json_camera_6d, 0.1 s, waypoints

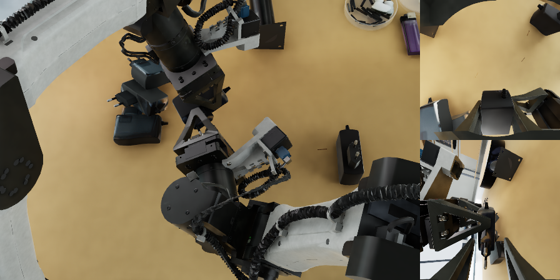R -8 -23 679, -14 -80 58, 42 48 77, 48. L -3 -72 694, 39 49 78, 39 68 -62, 43. Camera 701, -10 -38 -92
{"right": {"position": [-0.008, -0.023, 0.679], "rotation": [0.899, -0.345, -0.268, 0.415, 0.483, 0.771], "gripper": 0.048}, "left": {"position": [-0.003, -0.072, 0.694], "rotation": [0.834, -0.546, -0.074, 0.388, 0.678, -0.625], "gripper": 0.043}}

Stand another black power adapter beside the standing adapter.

{"right": {"position": [-0.015, -0.027, 0.680], "rotation": [0.902, -0.351, -0.251, 0.405, 0.486, 0.774], "gripper": 0.048}, "left": {"position": [-0.003, -0.073, 0.693], "rotation": [0.834, -0.547, -0.070, 0.390, 0.675, -0.626], "gripper": 0.038}}
